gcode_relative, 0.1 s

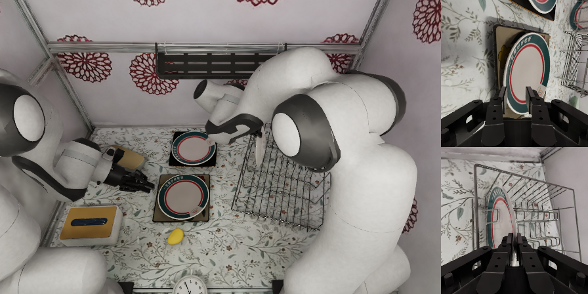R 547 -204 172, 13 -63 -76, -28 -76 59, 5. L 361 212 84, 0 -75 -66, 0 -66 75, 26. Camera -130 -54 903, 64 0 -77, -1 -100 0

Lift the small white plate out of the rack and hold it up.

T1 G91 G1 X0.0 Y0.0 Z0.0 A0.0 B0.0 C0.0 S0.2
T2 G91 G1 X0.4 Y0.9 Z1.6
